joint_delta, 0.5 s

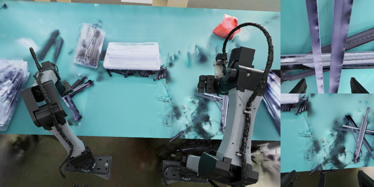R joints -12 77 99 -83 -5 -10, 281 -276 319, 49 -1 -87, -1 -100 0, 93. L joints 31 110 77 -46 -1 -12, 336 435 54, 15 11 -98, 67 -74 2, 67. Camera -111 -3 869, 52 2 -85, 7 -100 3

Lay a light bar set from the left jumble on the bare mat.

L500514478515510511499
